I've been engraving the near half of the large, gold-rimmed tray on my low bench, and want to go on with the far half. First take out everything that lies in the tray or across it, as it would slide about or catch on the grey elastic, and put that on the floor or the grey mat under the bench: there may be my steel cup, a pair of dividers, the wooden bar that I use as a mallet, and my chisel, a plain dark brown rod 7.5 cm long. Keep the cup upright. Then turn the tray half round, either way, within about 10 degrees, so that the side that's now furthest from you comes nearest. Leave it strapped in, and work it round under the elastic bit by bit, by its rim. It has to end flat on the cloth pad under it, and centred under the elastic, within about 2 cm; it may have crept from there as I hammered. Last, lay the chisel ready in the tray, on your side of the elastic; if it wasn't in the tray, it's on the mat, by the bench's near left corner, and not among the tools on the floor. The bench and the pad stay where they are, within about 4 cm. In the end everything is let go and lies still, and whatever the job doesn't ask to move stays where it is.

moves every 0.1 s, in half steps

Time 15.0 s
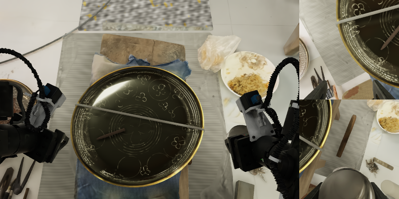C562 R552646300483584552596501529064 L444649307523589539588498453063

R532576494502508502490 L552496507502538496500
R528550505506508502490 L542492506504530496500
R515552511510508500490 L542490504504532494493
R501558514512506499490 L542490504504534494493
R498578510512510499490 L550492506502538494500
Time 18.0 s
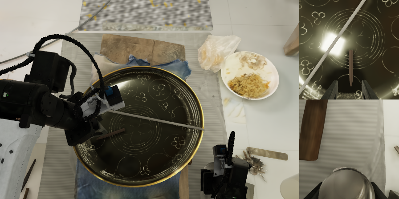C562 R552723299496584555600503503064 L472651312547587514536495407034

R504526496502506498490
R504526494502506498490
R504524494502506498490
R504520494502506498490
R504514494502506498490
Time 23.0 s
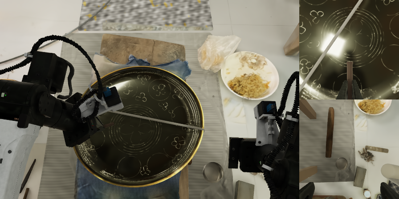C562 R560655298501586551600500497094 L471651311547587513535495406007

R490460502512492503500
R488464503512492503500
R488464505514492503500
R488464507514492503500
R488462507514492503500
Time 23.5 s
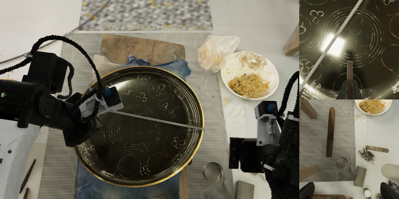C562 R560654298500586552600501497094 L471651311547587513535495406007

R490466506512492501500
R492478502510494502500
R494490500
R498496498
R500496498
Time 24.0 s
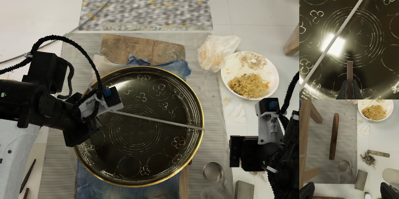C562 R559651299497583555600503501094 L471651311547587513535495406007

hold
hold
hold
hold
hold
R475504485497516518494 L458494510504488500494
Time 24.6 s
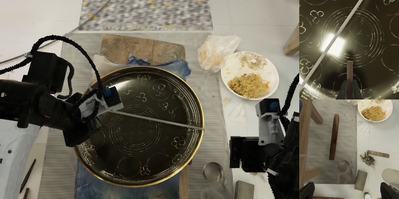C562 R559650299498583556600503500093 L471651311547587513535495407007

R448504469496530538494 L415490518508478498494
R428502456494536550490 L377486524510468500494
R417508450493536554493 L369482523512468499494
R418512452491538557490 L375484524514468501494
R422516454489538557494 L377488530514466501494
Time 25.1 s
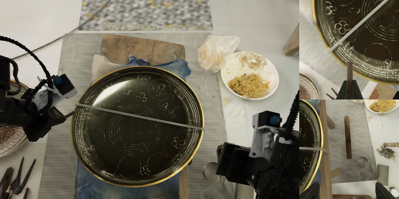C562 R546648292488579560595527485078 L444651318542586527558497419007

R426516456489540557491 L382512546514462503494
R428514458489542557493 L387538562514458503494
R430512459489544555490 L415578568516456503494
R434510465491546555493 L437602567518452503494
R444508471493550552490 L461606556520452505494
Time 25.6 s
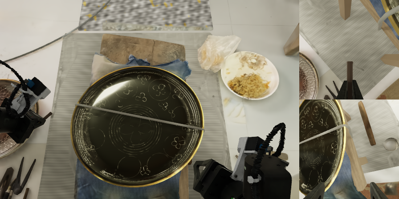C562 R529648281472574561578555469063 L428669322536586535577494437007

R453504478494556550493 L469590556526452509494
R455498486498558548490 L473584557529452511494
R456494494502560550493 L477588559529454511494
R454494500502558550491 L479594559527454511494
R454492506505558552494 L481592561529456511494
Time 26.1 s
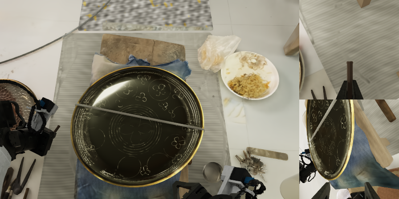C562 R514648271460566563554573458048 L426696323525586544591495458007

R450492510505554554492 L483592559527460511494
R447498515503548554495 L485596557526464509494
R457506528504542548500 L488600549520474509494
R468512538504536544500 L490602539514482507494
R484516545506532534500 L492584534512490509494
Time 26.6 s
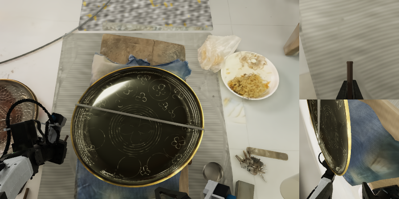C562 R504651270454557568527582449042 L427720324519586548596495471007

R490516545505526528500 L492572532512494509494
R496510538505522518500 L493558526510494507494
R497510530503516512500 L495552520508494508494
R495504518502510510500 L497538514506496508494
R495504514502508506500 L496528510504496506494
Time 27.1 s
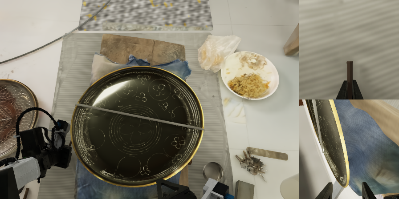C562 R504654275456553572517584448042 L427732324518586548596495472007

R495502510502506506500 L497514512504496508494
R495502510502506504500 L497508512504496508494
R494502508502506504500 L497506512504496508494
R494504508502506504500 L498506510502496506494
R498502508502506502500 L498508508502496506494
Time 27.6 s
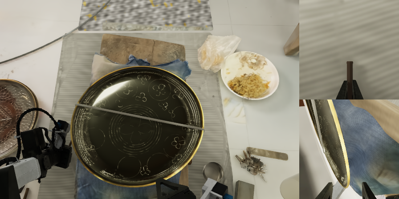C562 R503654275456552573514584448042 L426733324518586548596496472007

R500500508 L498508508502496506494
R500498506 L498506508502496506494
R500500504 L496502506
L496500504
R500504502
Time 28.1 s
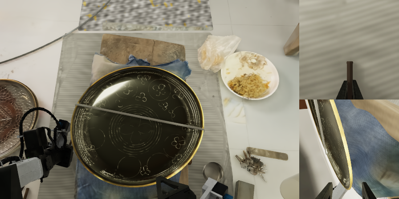C562 R503654276457551575512585449042 L426734325515586550596499474007

R500504500
hold
hold
L502500498500500498526
L502500498500500498526
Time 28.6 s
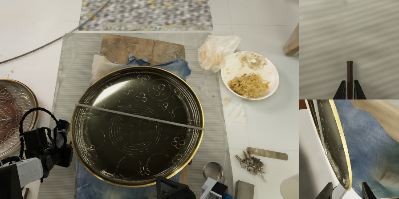C562 R503654276458551575513585449042 L426734325514586550597499474022

L502500498500500500519
L500500500
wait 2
L511464473490502491500
L519428447477502481500
L523380447476498465500
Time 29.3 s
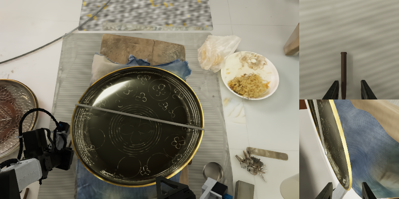C562 R503654276458551575513585449042 L428730321518588544596494474031

L524344463482496453500
L517336473481490445500
L520344463477490441500
L528348457475490437505
L530344452475490435505
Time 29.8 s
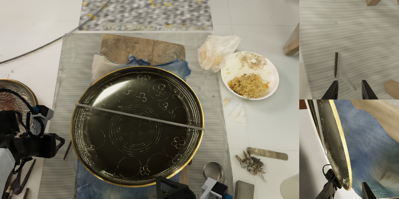C562 R503654276458551575513585449042 L427702321537583541593468481034

L530336454477490435500
L528330457479488435500
L534336460481488435500
L538346464479486433500
L553370469479486433500
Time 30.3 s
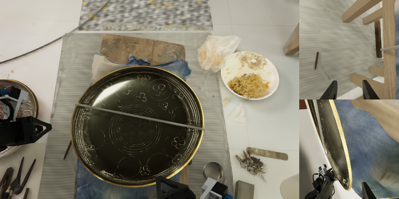C562 R503654276458551575513585449042 L429672321557571542580441490036

L563388477479486435500
L581416478481488441500
L591432483485490447500
L593446481490494456500
L587450476494496462500
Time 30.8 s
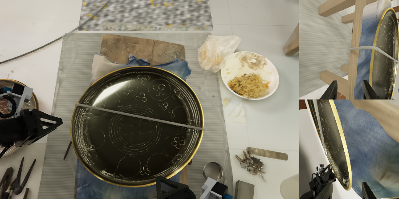C562 R503654276458551575513585449042 L442664319572558538562421504036

L561454479501496474500
L543460482503498482500
L527466487503500486500
L519468487505502490500
L515470487505502490500
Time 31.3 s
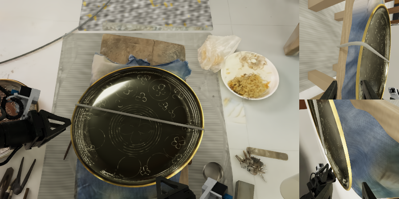C562 R503654276458551575513585449042 L447662318575554539557418507036

L513472487506502492500
L513472487506502492500
L513472487506502492500
L513474487506502494500
L509482490504502496500
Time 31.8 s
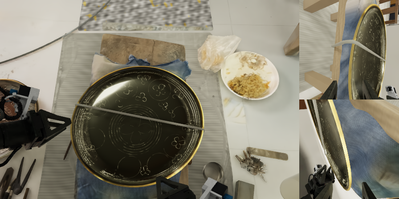C562 R503654276458551575513585449042 L448659317576551540555416504036

L506492492
L504502496
L502504498
L500504498
hold
hold
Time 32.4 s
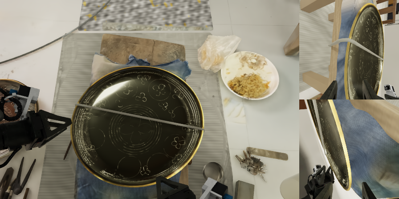C562 R503654276458551575513585449042 L449658317577550540554416503036

R493510512 L514512505
R485520527 L527520513
R480526533500500502491 L531526518500500500496
R474516535502498504491 L523520527504496504500
R475502523506496508487 L503512528508494506489
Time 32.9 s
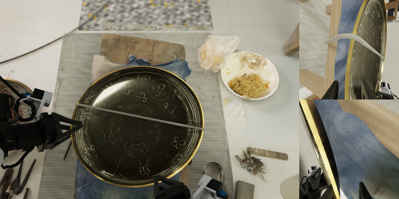C562 R502661279460556573516582446032 L455663316579550535551414506031

R481490513508496510491 L491508524508494506491
R486486509506498510485 L485504521508494508485
R490490506504498508489 L485502517508494508490
R494494504502498504494 L487502515506496506494
R496498502 L487502513506496506500
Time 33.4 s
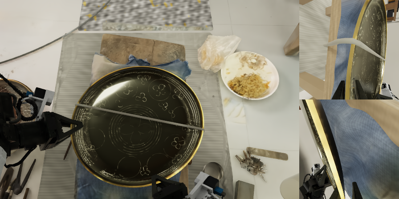C562 R501660281459553574514584448015 L456663317579549536551414505015

R496498502 L489502513506496506500
R496498502 L489502513506496506500
R496498502502498502485 L491502510504496506486
R498498500502500502485 L490502508502496506486
R500506496 L492502504502498506494
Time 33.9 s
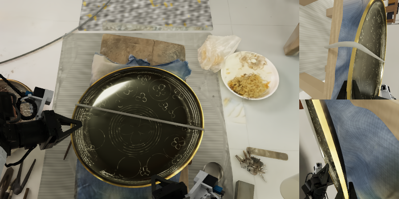C562 R500659281457551575513585449005 L455663318579549537551414507006

R500506498 L492502504508502508495
R502506500 L492502504508500508495
R522504507498486498496 L495500486506486508495
R541502514498470498496 L496500468506472508495
R551504519498456498496 L504498452506460508495
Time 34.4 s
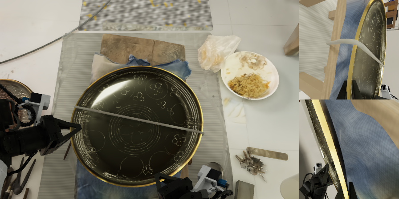C562 R503659283450551570517585450005 L455663315574549545550414512006

R553506521498452498496 L508500450506456508495
R553500527502452498496 L510502455504456508495
R554498533502454496496 L514502461504456508495
R552498539502454494496 L520504465504456508495
R552498543502452494496 L522502463504454508495
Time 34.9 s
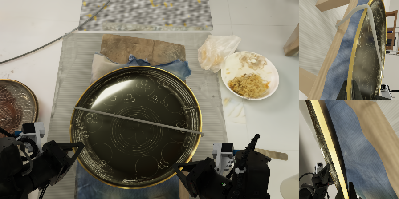C562 R513659288431550552529586457005 L457663304558550564545415526006

R546498544502454494496 L524502465502456508495
R540498538504460494496 L523504471502462510494
R534498530504468494496 L519504479502470510495
R523502519502480494496 L509506488502482510495
R521500513500484492496 L509506488500486510494
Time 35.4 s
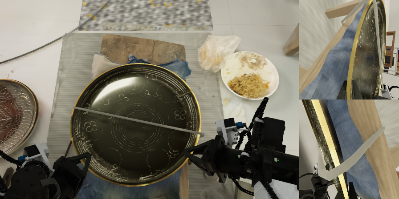C562 R520659296419549533539586467005 L462662298539551577538415537006

R521502513500486492496 L509506490500488510494
R523502517500486492496 L511506487500486510494
R521502515498486492496 L509506490500488510494
R519502515498486492496 L509506490500488510494
R519502515498486492496 L509506490500488510494
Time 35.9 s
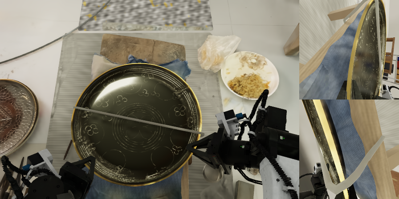C562 R523659299417549526542586470005 L464662296532551580535415540006

R519502513500488492496 L507506490500490510494
R514502509500492492496 L504506492500494510494
R512502505500496492496 L500506496498498510494
R510502504500498492496 L498506498498500510495
R510502504500498492496 L498506498498502510495
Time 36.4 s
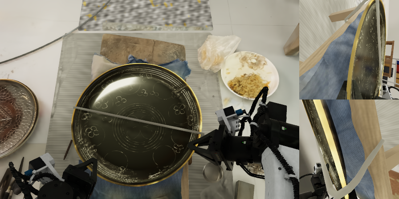C562 R524660300416549523543586472005 L466662295528550582533415541006

R510502504500498492496 L498506498499502512495
R510502504500498492496 L498506498499502512495
R510502504500498492496 L498506498498502510495
R510502504500498494496 L498502498500502510495
R508500504 L496502498500502510495
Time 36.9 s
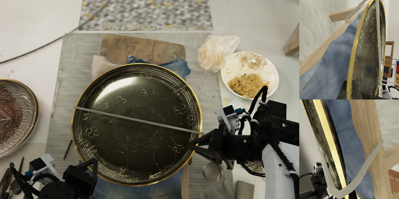C562 R524659300416550521544586472005 L466662295528550582533415541006

R508502504 L496502498500502510495
R508502504 L496500498500502510495
R508502504 L496500498500502510495
R506500504 L494502498500502510495
R506500504 L494500498500502510495
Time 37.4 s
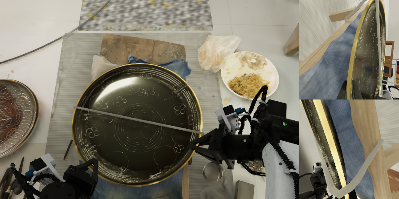C562 R524659300416550521544585472005 L466662295527550582533415541006

R506500504 L494502498500502508495
R506500504 L496500498500502508494
R506500504 L496500498502502506494
R506502504 L496498500
R506502504 L496500500
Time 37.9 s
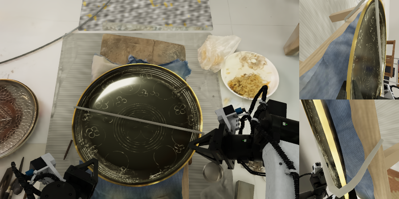C562 R524659300416551520545585472005 L466662295527551582535416541007

R506500504 L496502500
R506500504502502498517 L496502500500500504515
R506502504502502498517 L496502500500500504515
R504502502502502498513 L498502500498496496511
R490498498498500506500 L510496502497494476500
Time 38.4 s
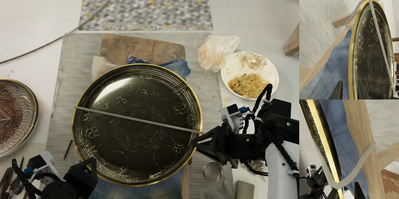C562 R527660301419554522548583473021 L464663294523553582549421537020

R488498497498500506500 L514498501495492470500
R488498497498500506500 L514498501495492470500
R486496499496508506500 L524496501493508470505
R484496499494518506500 L532492502493522472505
R480490491496530506512 L527486513495532474510
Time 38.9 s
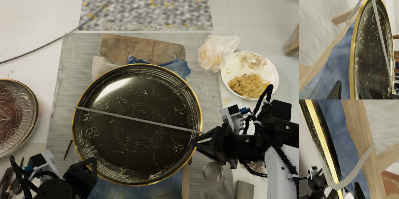C562 R526660301420554526547583470023 L464664295528554579548421537026

R475486485494538506512 L525478519499542478508
R469482478496544508509 L515472527503548478507
R465478476498550508500 L514466535507552478500
R465484476496554508500 L512464539509554480500
R469486480496556508500 L512460541511554479500
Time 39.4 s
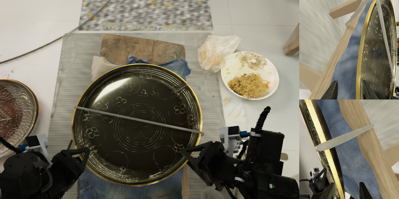C562 R519660293430556546539582458035 L459665301544557570553421531034

R473488487498560510500 L512462541511554481500
R475492489498564510500 L508466540509550482500
R476494491500566510500 L510470536507550482500
R482490499502570510500 L508474532503548482500
R484488501506568510494 L506482534499546482494
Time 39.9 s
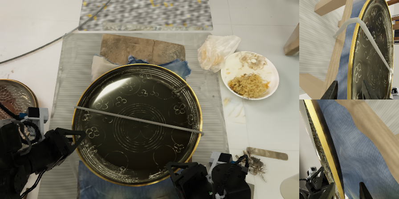C562 R509660285446556562527582449034 L456664312562555556558420514033

R482490501509568512494 L502488532497544482494
R474494495506550510489 L500492532495534482489
R468496492506534510492 L498492532493524482492
R478494499506524508495 L503490520493516482495
R492496504504520508492 L506486510493508480492
